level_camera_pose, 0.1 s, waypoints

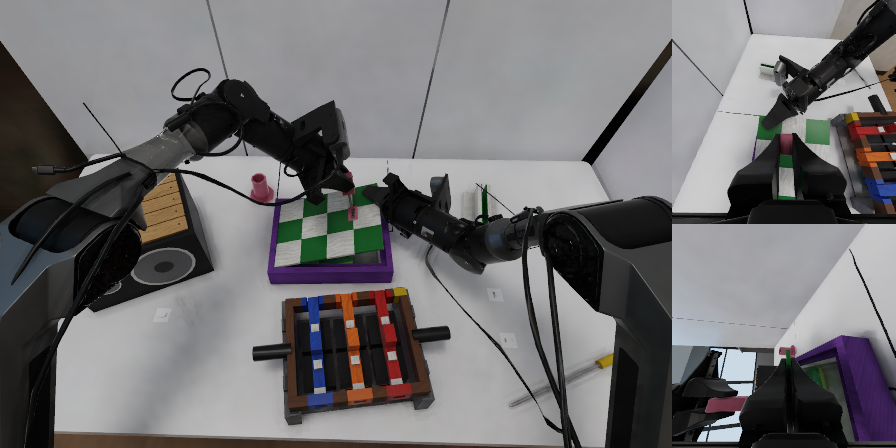R 64 539 486, -68 21 70, 30 95 0, 5. L 15 465 447, 72 69 5, 7 -1 -100, 13. Camera 637, 0 79 61, 100 0 0
R516635371432521570530595500005 L504616362572569505507499400013

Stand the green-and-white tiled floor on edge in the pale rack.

R516634372432521570530595500000 L504616362571570504507499400000
